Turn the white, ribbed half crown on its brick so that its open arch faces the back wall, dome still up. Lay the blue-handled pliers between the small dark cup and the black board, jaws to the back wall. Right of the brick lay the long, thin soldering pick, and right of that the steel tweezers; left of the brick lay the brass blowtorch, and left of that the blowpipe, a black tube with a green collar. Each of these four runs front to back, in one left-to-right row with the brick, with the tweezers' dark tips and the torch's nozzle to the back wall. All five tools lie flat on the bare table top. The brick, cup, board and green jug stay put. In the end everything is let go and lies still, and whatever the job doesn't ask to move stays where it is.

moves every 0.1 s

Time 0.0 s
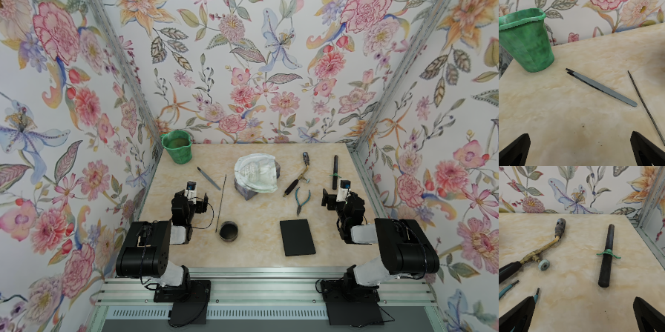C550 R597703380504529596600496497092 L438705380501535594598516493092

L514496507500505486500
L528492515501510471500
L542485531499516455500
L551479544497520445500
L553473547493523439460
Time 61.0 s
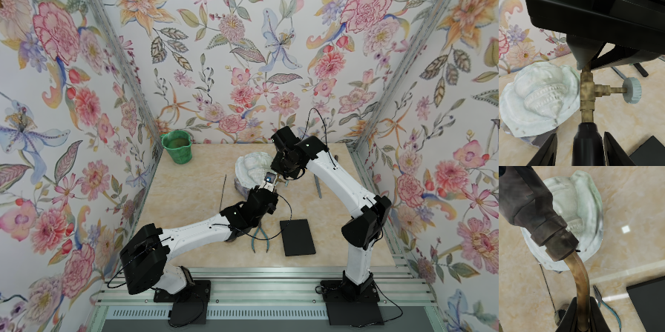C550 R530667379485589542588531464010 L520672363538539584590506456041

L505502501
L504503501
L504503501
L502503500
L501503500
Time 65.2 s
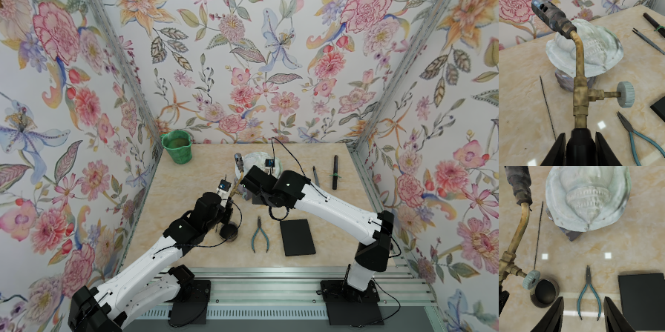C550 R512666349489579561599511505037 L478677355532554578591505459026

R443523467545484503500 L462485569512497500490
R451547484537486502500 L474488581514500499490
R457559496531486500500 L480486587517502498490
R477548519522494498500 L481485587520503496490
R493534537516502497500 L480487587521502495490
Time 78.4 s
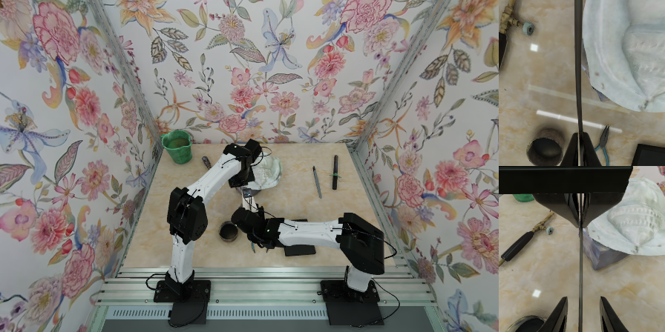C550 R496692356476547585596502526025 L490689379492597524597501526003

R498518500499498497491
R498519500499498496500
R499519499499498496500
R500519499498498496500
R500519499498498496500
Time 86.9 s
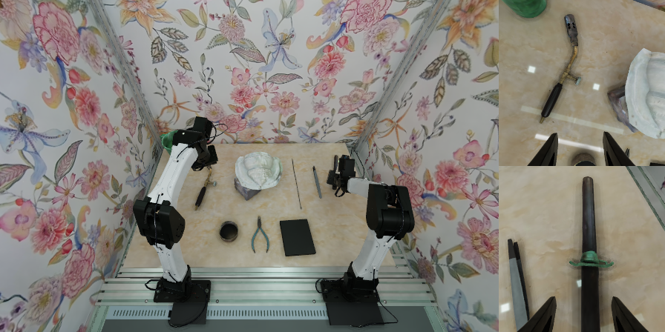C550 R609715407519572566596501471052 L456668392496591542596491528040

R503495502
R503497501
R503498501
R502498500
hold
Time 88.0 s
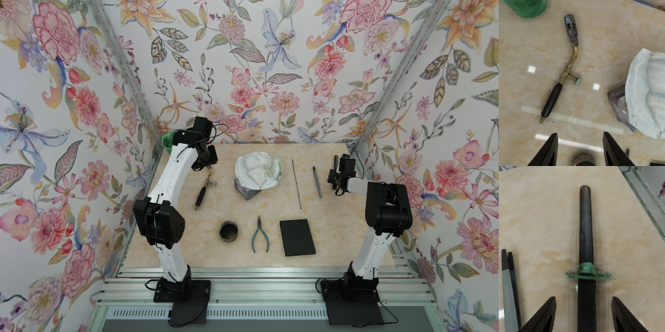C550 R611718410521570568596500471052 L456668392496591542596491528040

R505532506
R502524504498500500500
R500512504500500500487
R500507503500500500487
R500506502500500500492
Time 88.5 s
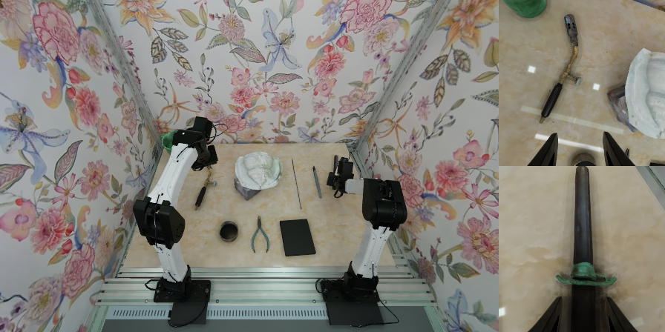C550 R612724412521571567595500470040 L456668392496591542596491528040

R500507501
R500507500
R499508499
R499507499
R500508499
R499507499
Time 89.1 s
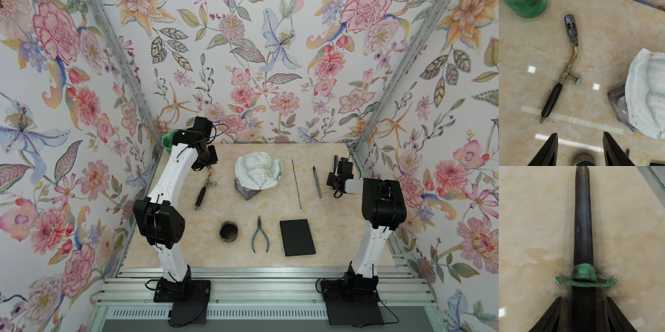C550 R613725412521571567595500470039 L456668392496591542596491528040

R499505499
hold
hold
hold
R499500500500500500461
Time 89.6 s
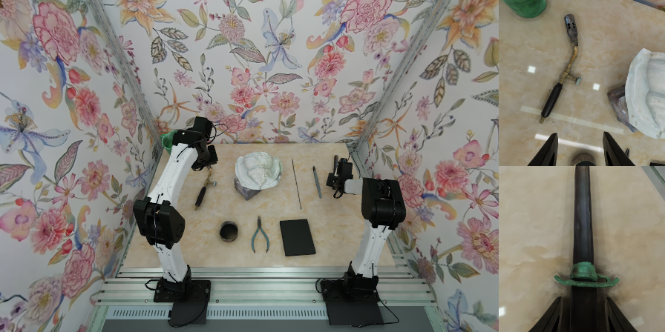C550 R613726412521572567595500470039 L456668392496591542596491528040

R500500500500500500461
R499500500500500500480
R499500500500500500479
R499500500500500500479
hold
R501497495493502504490
R501495490487503507490
R490467498489498507490
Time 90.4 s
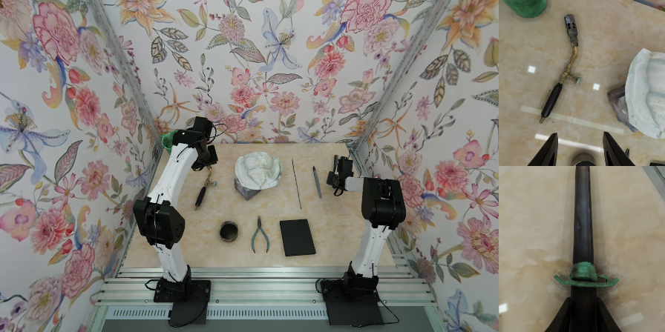C550 R612725413520574565595500470022 L456668392496591542596491528040

R480443503492493506490
R466424501496486504490
R456408499500480502490
R443404489502473499490
R436410481501469498490
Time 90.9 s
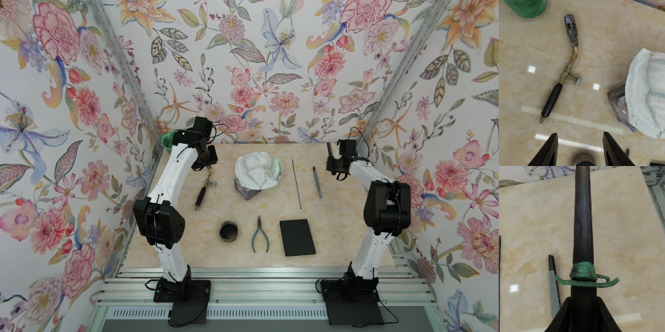C550 R600698416505577564599503488022 L456668392496591542596491528040

R433421469499465496490
R433428462499462495490
R432435453499457494490
R430438447500454494490
R427444441502450494490
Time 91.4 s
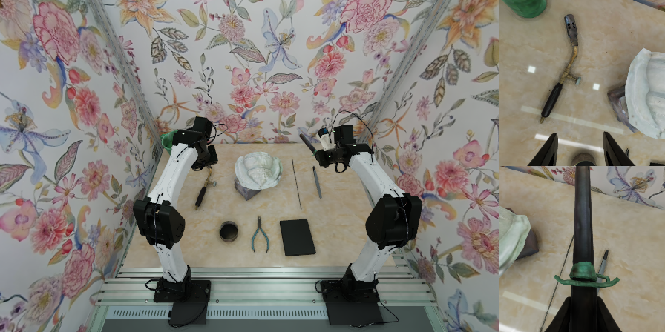C550 R575675405479577560593497536022 L456668392496591542596491528040

R424450436503446495490
R421462433505442497490
R420471432506440498490
R419486437507439502490 L506506493498520500500
R419497442507440505490 L512512486496540500500
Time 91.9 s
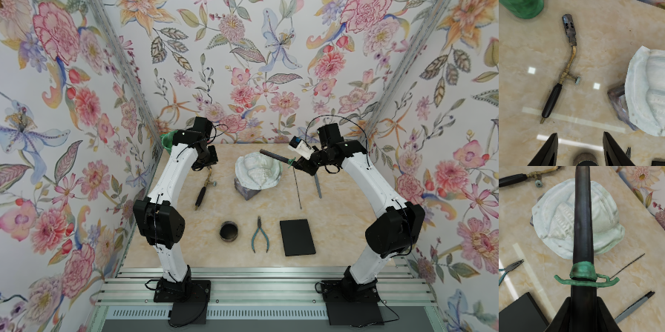C550 R545666385448577537548491587022 L457669391499591541597492521040

R423513451506445509490 L514523471496558498500
R425531459503449511490 L512529462497567496500
R432553466498457510490 L514530455504571492510
R437565470496462510490 L520525455511573488510
R444567468493470507490 L527522455520573485506
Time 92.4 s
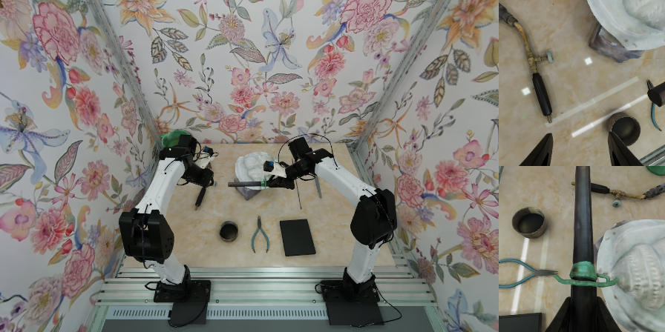C550 R521682374431573505499493600022 L457680376525593528590488458049

R450564467492475504490 L531518457527571482500
R458544468493481502490 L537519463533562481500
R465528469494485501490 L541520469536553480500
R479509477496491503490 L546520473526539482500
R488496485497495504490 L547518477515528486500
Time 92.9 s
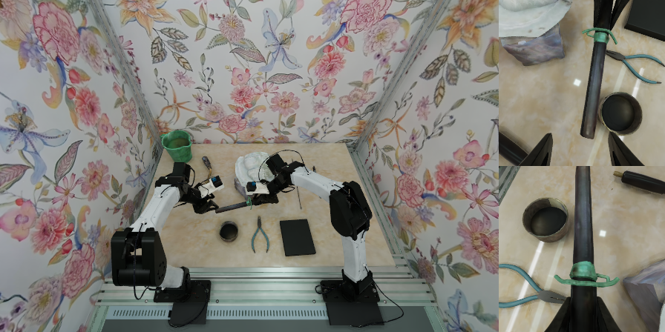C550 R506703365434574483476500597022 L468692358559578521538496408050

R495492491497497504490 L537508488509517490500
R497493491497497503490 L524502493505510492500
R498493491496498503490 L511498497503505493500
R498493491496498503490 L507498497501503494500
R499494491496498503490 L506499495499503494500
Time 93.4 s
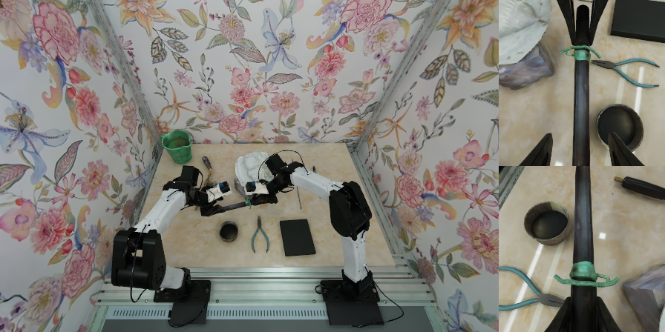C550 R505702364433572482475500597022 L474693357564574520528502404050

R499495493497499502490 L506500494498503494500
R500496495 L505501494498502495500
R501497497 L503502495498501497500
R501497498 L501501497
R501498499
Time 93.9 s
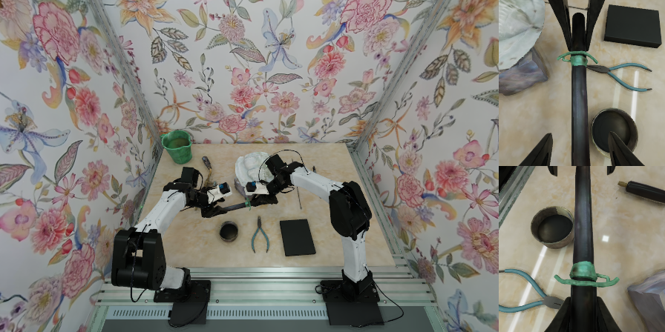C550 R505702363432571480474502596022 L476693355568571518526499403050

R501498499
R501498500
R501498500
R501498500
R501498500
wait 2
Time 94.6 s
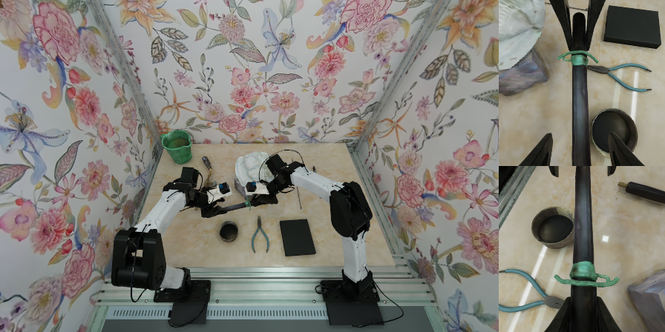C550 R505701363432571480474502596022 L476693355568571518526499403050

hold
hold
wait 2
L508508509502499500500
L517516518504497500500
L521524513501499500500
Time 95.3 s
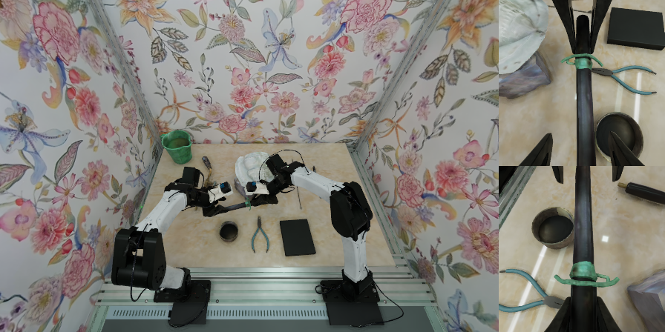C550 R505701363432571480474502596022 L478695357569570519526501403050

L522531504497500501500
L513523503497499501486
L507515503499498501486
L503508505500498501492
L502507503
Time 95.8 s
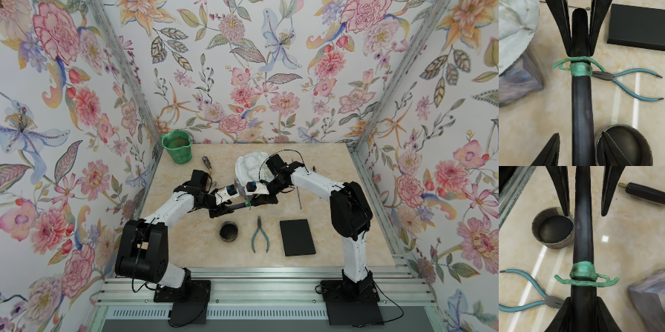C550 R505701363432571480474502596022 L482700357569570517525499403037

L502507501
L502508501
L501508501
L501507500
L500505499
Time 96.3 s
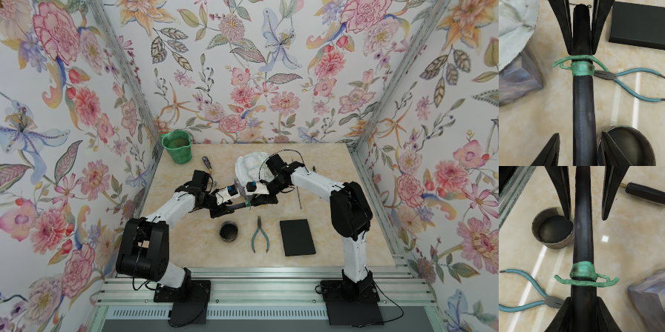C550 R505701363432571480474502596022 L483701358568571517526499403037

L500502500
hold
hold
hold
hold
R499501500 L500500500500500500464
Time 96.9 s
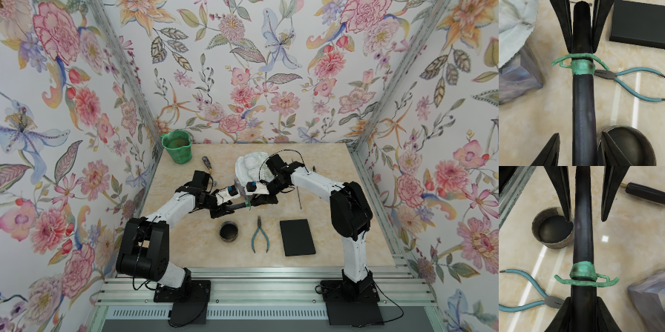C550 R505701363432571480474502597022 L483702358568571517526499403028

L500500500500500500464
L500500501501500500482
R500501499 L500499500501500500482
R500501499500499499537 L500500500501500500482
R500501499499499499537
R503492499499499499530
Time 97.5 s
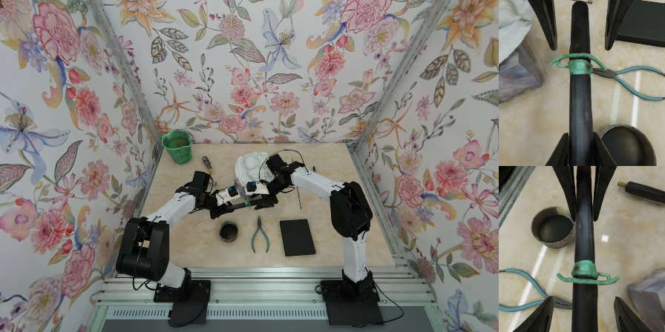C550 R505701363432571480474502597056 L483703357567572517526499404020

R506483501 L501497501
R511470504 L488505490499503503490
R515460505 L474513479496505508490
R527461500498498500500 L450508466494494511490
R537466493495496498500 L431499459492481512490
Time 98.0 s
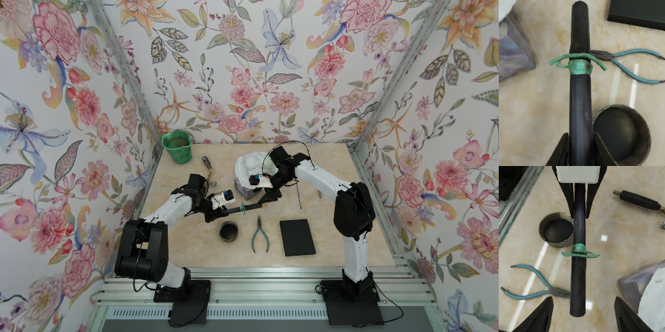C550 R509691364433571480473501596057 L474706353562577517530496405020

R538469499497498499500 L422487464497462511490
R536469510500501501500 L423482474501449510490
R523476509 L430484502502441506490
R512483504 L434485528503437502490
R503491497 L444483559505443497490
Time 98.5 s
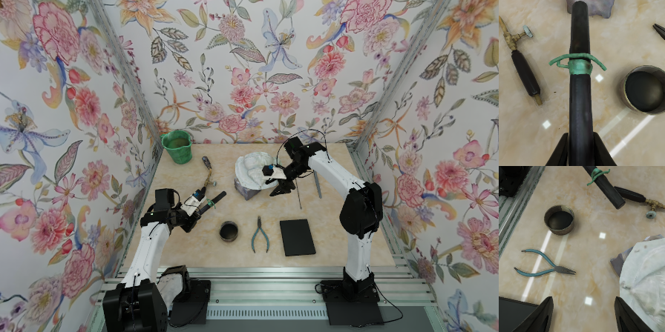C550 R520683368433572482475501597057 L447700350532580550581505441020

R499494496 L450480578510449494490
R499494498 L461474594515458492490
R499494499 L469467606521465492490
R498495499 L481470610524474492490
R499497500 L490476611525481492490
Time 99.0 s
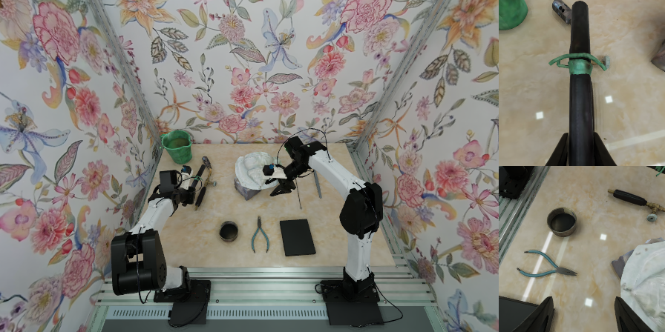C550 R520681367432571481474501596057 L436700381513575565598499482020

L489503595520488496490
L484525580516492499490
L474538551509493502490
L467541530505494504490
L465525519505494505490
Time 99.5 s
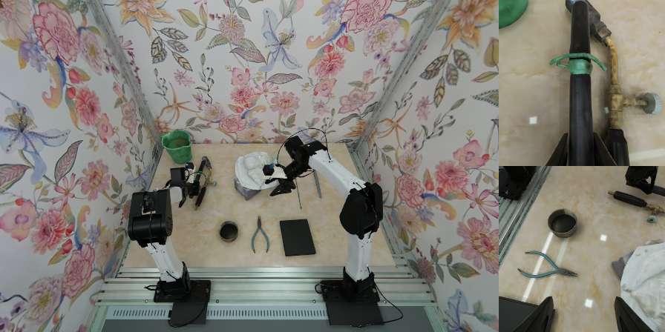C550 R520681367432571481473501596057 L432721400510574567599495490020

L466515514506494505490
L475508510505496505490
L481507507504498505490
L486504506503499505490
L488501505503499504490
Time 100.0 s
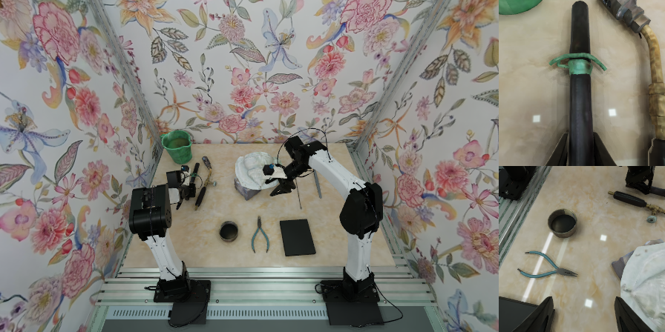C550 R520681367432571481473501596057 L426726401506573568600497494020

L490498505503499504490
L491498504503499504490
L491498504502499504490
L491498504502499504490
L493498504502500503490
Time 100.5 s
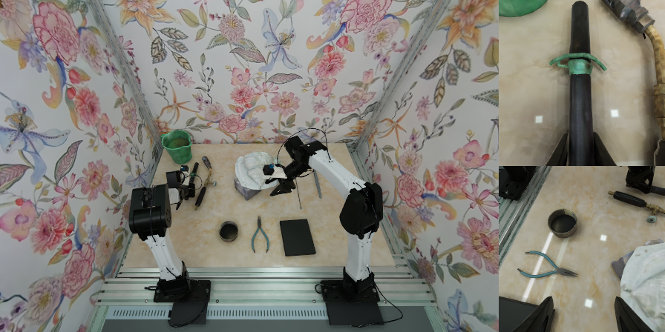C550 R520681367432571481473501596057 L424726401505573569600499495020

L495498504
L497498503
L499498503
L500498502
L500498502
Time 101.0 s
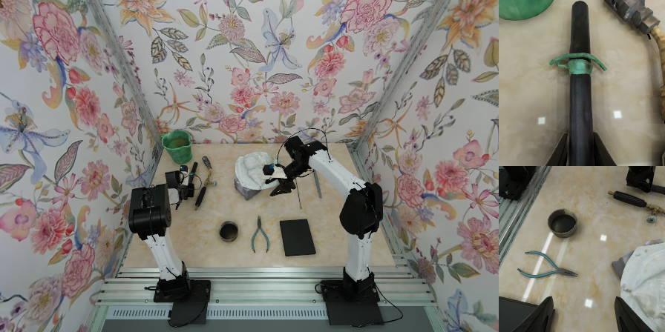C550 R520681367432571481473501596057 L423726402503572569600500494020

L500498502
L500498502
L500498501
L500498501
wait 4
L501499500500500499526
L501498500500500499526
L502496490496500499522
L504496479491500498500
